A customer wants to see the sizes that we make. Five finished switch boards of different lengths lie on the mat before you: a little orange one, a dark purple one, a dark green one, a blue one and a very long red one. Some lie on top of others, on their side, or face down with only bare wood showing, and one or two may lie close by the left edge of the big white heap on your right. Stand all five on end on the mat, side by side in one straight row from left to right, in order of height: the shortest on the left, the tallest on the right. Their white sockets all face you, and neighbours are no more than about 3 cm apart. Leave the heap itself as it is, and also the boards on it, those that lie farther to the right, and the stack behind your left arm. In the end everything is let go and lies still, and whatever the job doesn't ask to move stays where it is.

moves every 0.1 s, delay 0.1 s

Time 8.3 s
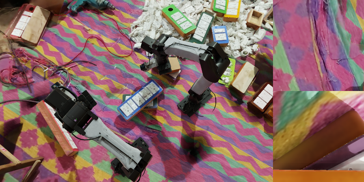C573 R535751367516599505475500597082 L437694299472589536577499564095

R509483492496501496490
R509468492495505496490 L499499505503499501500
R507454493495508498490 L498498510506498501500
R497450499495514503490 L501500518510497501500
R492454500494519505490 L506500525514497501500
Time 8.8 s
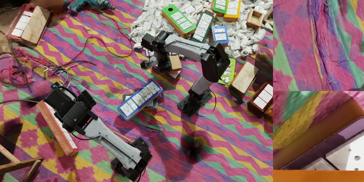C573 R534743368516599502482501598082 L436695300471588537576498565095

R490463499492523506490 L511499529517497501500
R488471497490524506490 L512496530520497502500
R485476496489525506490 L512494532522497502500
R483477496489526507490 L512495533522497501500
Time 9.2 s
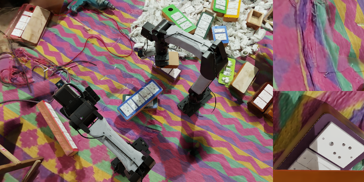C573 R530736372509599494505505600082 L440699307470583547575491565095

R480478496489526507490 L512494534523497500500
R479479496489526508490 L513494534523498500500
R478480495489526508490 L513493534523498500500
R477480495488527508490 L513492534524498500500
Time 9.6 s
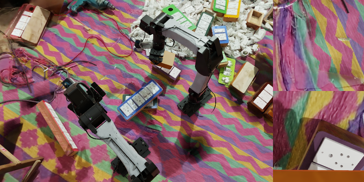C573 R523734374500599486529513595082 L445702315470576558574480564095

R475480495487527508490 L513490533524498500500
R474480496487527508490 L513490532524498500500
R472481496486527508490 L512488532525498500500
R471481496486527508490 L511487531525498500500
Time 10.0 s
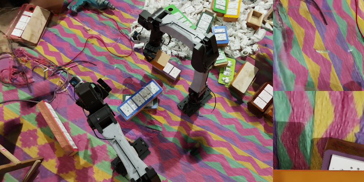C573 R517733376491597480552522583082 L451706323472566570573468560095

R469480496485527509490 L511486530525497500500
R468480496485527509490 L511485530525497501500
R466480497485527510490 L511484528525497501500
R463480499485526510490 L509483527526496501500
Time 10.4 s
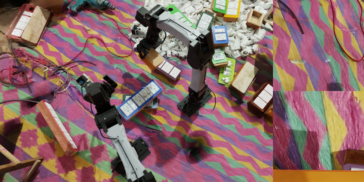C573 R510732377482595473570532564082 L457709331474555579573457553095

R461480501485526511490 L508481525526496500500
R458480503486526512490 L509479524527496500500
R458479503485527512490 L510478523527496500500
R457477504485526512490 L511477522528496499500
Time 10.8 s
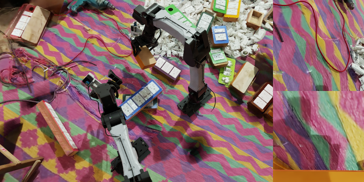C573 R502733379473591469583539540082 L461712338475542587571447546095

R455476505485526513490 L511477520528496499500
R454475505485526513490 L510478519528496498500
R454475504485524513490 L510483518525496497500
R454473504485523514490 L512487517523497497500
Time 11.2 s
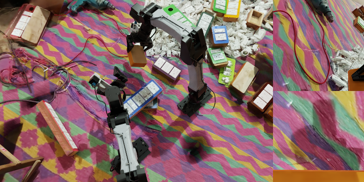C573 R493733382462587468589543512082 L467714343475527593570438536095

R454472504485521514490 L513488515522497496500
R455471504485521514490 L513490513521498496500
R455469503485519514490 L512490511520498496500
R457468501486516514490 L510489509519497496500
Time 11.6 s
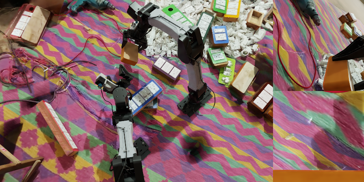C573 R486733386452582468588544482082 L473719348477517596567431528095

R460468498488512515490 L508486507518497497500
R464467495490509515490 L506485506516497497500
R467466494492506514490 L503485504514497497500
R470467493493504514490 L503487504512498498500
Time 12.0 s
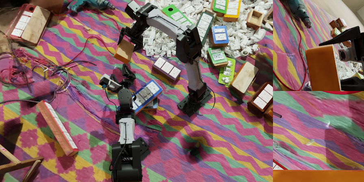C573 R481733387448579469584543468082 L476720351477510597565428523095

R471467492493503514490 L503490503510498498500
R471467493494503514490 L503493503509498498500
R471467493494502514490 L504495502508498498500
R473467492495500514490 L503494501508499498500
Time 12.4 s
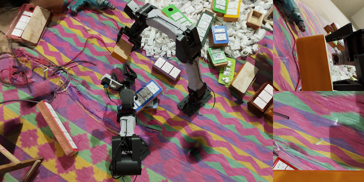C573 R479732387445578469582541459082 L477721352477506597565426520095

R475468492497499515490 L501492499507499498500
R477468493498497515490 L499490498506498498500
R478468492499496515490 L499491498505498499500
R479468491499496514490 L500492498505499499500
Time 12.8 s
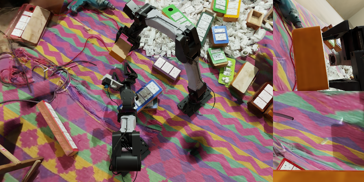C573 R478732387444577469580541457082 L477721353476504597564425519095

R480469491499496514490 L500492498505499499500
R481470492500496513490 L500494499504499499500
R486474494500496511490 L500497499
R492480496499497508490
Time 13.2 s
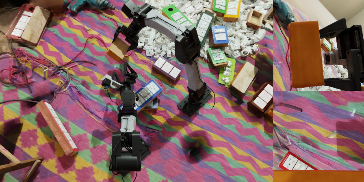C573 R473727386439572467578547459082 L478718352475500597563424516095

R496487497499498506490
R499493498499499503490 L500502500
R501497499 L500502500
R502498500 L500502500
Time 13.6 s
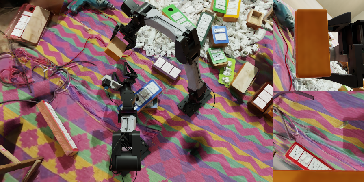C573 R472725385437569465576550459082 L477718352475499597563424516095

R502499500
R502499500
R502499500
R502499500
R502499500
R502499500
R502499500
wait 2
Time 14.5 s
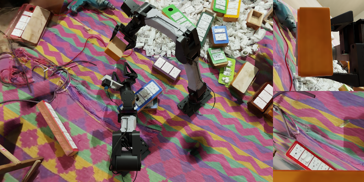C573 R472724385436569466576550459082 L477718352475500597563424516095

R501502499
R501503499
R501502499
R501502500
R501502500
R501502500
R501502500 L494500514499500500500
L488500528499498500500
L488496530
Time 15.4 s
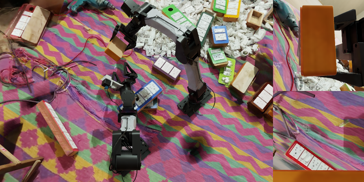C573 R472724385436569465576550459082 L477721354474503597563425519095

L487488532502498501500
L488485528503499501500
L491488523
L492491522
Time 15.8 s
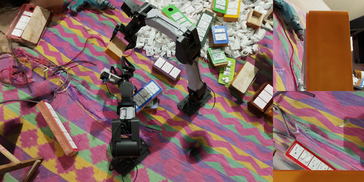C573 R472724385436569465576550459082 L474721363472503596562424520095

L493492520501500500500
L492492522
L494491517
L494492514501499500500
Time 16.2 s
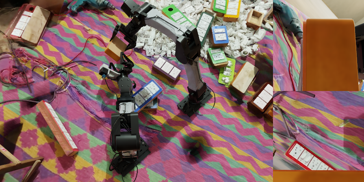C573 R472724385436569465576550459082 L472720367471502596562424520095

L494493513
L494493515
L493493515
L492493515
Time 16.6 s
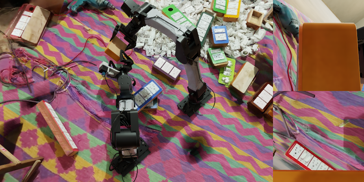C573 R472724385436569466576550459082 L472720370471502596562424521095

L492493514
L493493511
L495493508
L495493507
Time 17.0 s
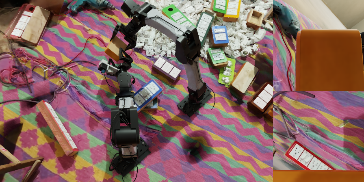C573 R472724385436569466576550459082 L471720371471503596562424521095

L495493506
L495492507
L495492506
L497494505
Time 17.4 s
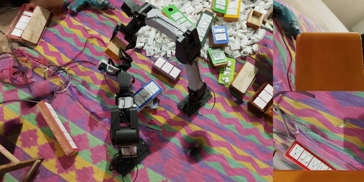C573 R472724385436569466576550459082 L470719372470502595562424521095

L499498503
L500501502
hold
hold
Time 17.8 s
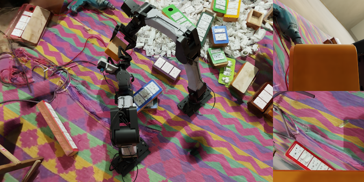C573 R472724385436569466576550459082 L470719373471502596562424521095

hold
hold
L500499500501499501460
L500499500501500501460
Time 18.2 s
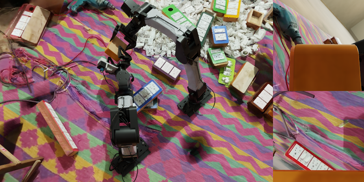C573 R472724385437569466576550459082 L470719373471502596562424521078

L500499500501500500460
L500497499502499500460
L500497499502499500460
L498499498501498500460
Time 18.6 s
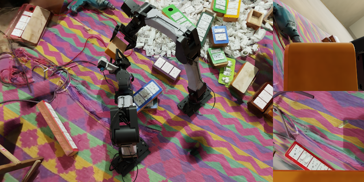C573 R473724385437569466577550459082 L471719374472502596562424519042

L498499498501498500460
L498499498501498500460
L498500498
L498500498
L498499498
L498499498
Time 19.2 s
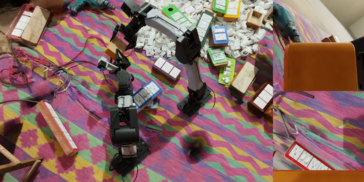C573 R473724385437570466577550459082 L471719374472502596562424519042

L498499498
L498499498
L498499498
L498499498
L498499499
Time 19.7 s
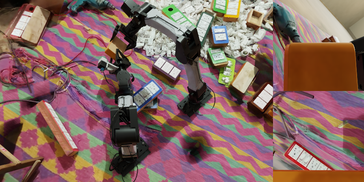C573 R473724385437570466577550460082 L471719374472501596562424519042

L498499499
L498499499
L498499499
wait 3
R499500500500500500514
R499500500500500500514
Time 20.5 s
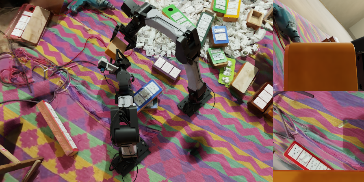C573 R472724385437569466577550460082 L471719373472501596562424519042

R500499500500500500513
R501503503 L504494503502503501490
R502505504503501498500 L507486505504505501490
R502506504503501497500 L507484505505506501490
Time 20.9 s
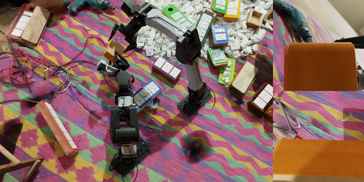C573 R472723384435567463576551459094 L469723372466506594561425526042

R510502504502500496500 L507484505505505501490
R519497502500499495500 L506484504505505501490
R528487504499498495500 L506485504505504501490
R536478508500497496500 L504485503505503501490
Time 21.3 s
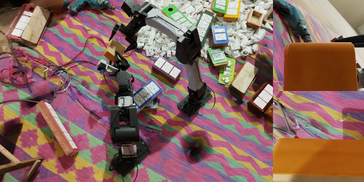C573 R474721384437568463577549459094 L470723372470506595562425524042

R530482506500498496500 L502485502505501501490
R531483505501497497500 L495493499499497499490
R532483504502496497500 L489502495494493498490
R530481506503496498500 L487508492491491497490
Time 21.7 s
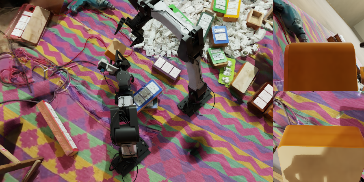C573 R482714388437569465577550461094 L470721373471505596562425523042

R529483510506497499500 L480514484485487495490
R527489509508496499500 L472517477481482493490
R525495505510495498500 L466516470478478492490
R523495504512494498500 L463515465477476492490
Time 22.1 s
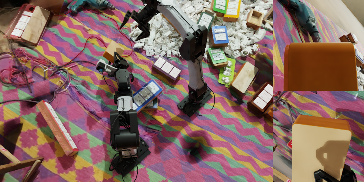C573 R489708393436570469576555465094 L466723370463517591556426537042

R520498501512493497500 L462516460476475492490
R518502499512493496500 L463519457474474492490
R517508498511493495500 L464520453474474492490
R516512498510493494500 L465519450473474493490
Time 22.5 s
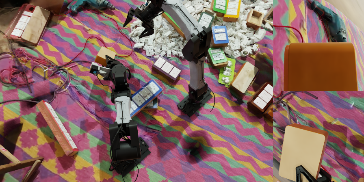C573 R492704393436573475577559477094 L457722362448534579542430558042

R515515498510492493500 L466518447473474493490
R513516498510492493500 L467516444473473493490
R512517497510492493500 L468515442473473494490
R512517496510492493500 L470514439473473494490
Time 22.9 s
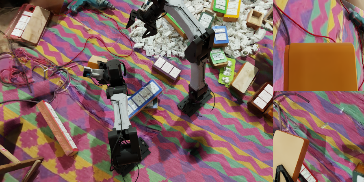C573 R496706392441577478580558486094 L448722354439550561525439575042

R511515497511491494500 L470513436472474495490
R508515497511490495500 L471514435471474495490
R506516497511490495500 L472517434469474495490
R505516496512490494500 L473521434467474494490
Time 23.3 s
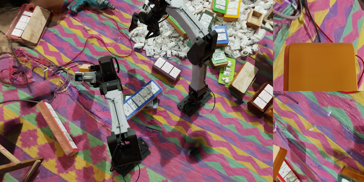C573 R499708390444581481583556495094 L439719344433561542505447585042

R505516496512490494500 L474526436466475494490
R506515496512490495500 L475527436466475493490
R506515496511490495500 L474527437466476493490
R506516497511490494500 L474525438466477492490
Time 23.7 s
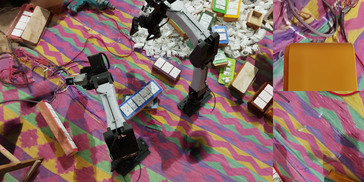C573 R501710388448584484584553506094 L430721337433572520484460590042

R505516497511490494500 L472529441466477492490
R505516496511490494500 L475532443467479491490
R505514498509492495500 L484531448469483492490
R504512499508493496500 L491530453471487492490
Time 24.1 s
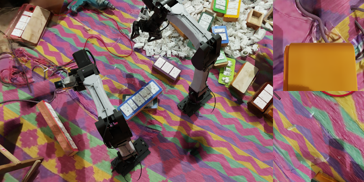C573 R502712385452587487585550517094 L418727332437578500465472589042

R503512501507494496500 L496526458472490493490
R503513500506494496500 L497523462474491494490
R502512500505495496500 L499522463475492494490
R503511500505495496500 L501521461475492494490
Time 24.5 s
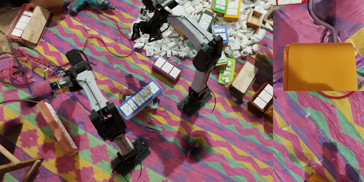C573 R503712385453588489585548521094 L414731332440580492459478588042

R502511500504496496500 L503519461475493494490
R502511500504496496500 L505518461475494494490
R502511500504496496500 L506518461475494494490
R502511500504496497500 L506518460475494494490
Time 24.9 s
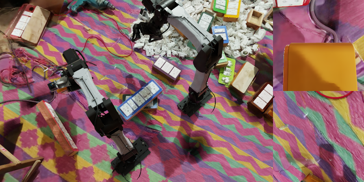C573 R503713385454588490585547524094 L411733332442581489455480587042

R502510500503496497500 L507517460475494494490
R502509500503496497500 L509515459475495494490
R501509501503497497500 L511512459476496494490
R501509501502497497500 L512511459476496494490
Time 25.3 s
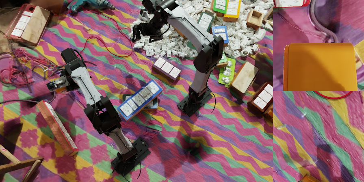C573 R503714385455589491585545526094 L409735333443581487454481586042

R501506501 L512511459476496495490
R500503501 L512511460477497495490
R500503500 L512510460477497495490
R500503500 L512506463479498496490
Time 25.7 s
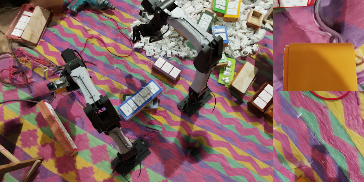C573 R504715385457590492585544529094 L409737331444581483452484586042

R500502500 L511504466481498496490
L511502470484499496490
L511503475486500495490
L510503479489500495490
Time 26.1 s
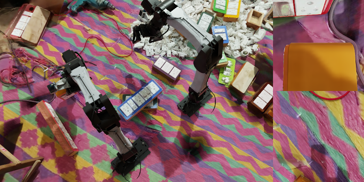C573 R504715385457590492585544529094 L410736327444579476451492587042

L510504483491500495490
L509504487493500496490
L507503491495500496490
L505502495497500497490
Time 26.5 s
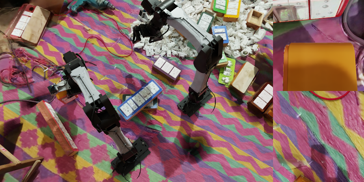C573 R504715385457590492585544529094 L412737323446579470450499587042

L502501498
hold
hold
L500501502
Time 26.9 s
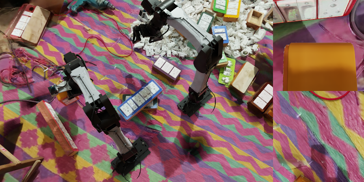C573 R504715385457590492585543529094 L412737322447579468450501587042

L500500502
L500500502
L500499502
L500499502
L500499502
L500499502
L500502502
L499505502
L499505502
L499508502
L499510502
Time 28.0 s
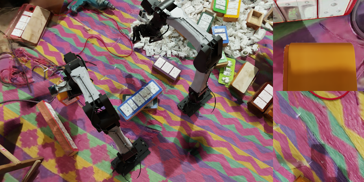C573 R504715385457590492585543529094 L412738322447579468450502587042

L499511502
L499514502
L499516502
L498516503
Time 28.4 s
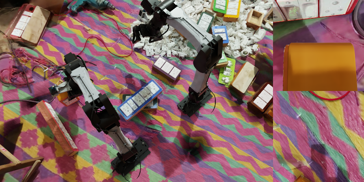C573 R503715385457590492585543529094 L412740322448579467450503587042

L498516503
L498516503
L498513503
L498513504
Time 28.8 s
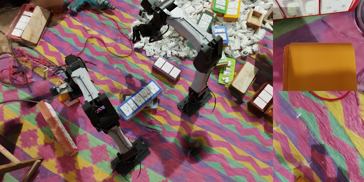C573 R503715385457590492585543529094 L412743321448579467450503587042

L498513504
L499515503
L499514503
L499514503
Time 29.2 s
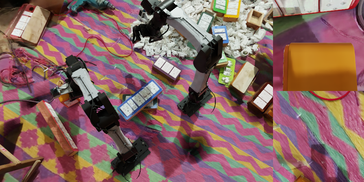C573 R503715385457590492585543529094 L412745321448579467450503587042

L499514503
L499514503
L499511503
L499509503
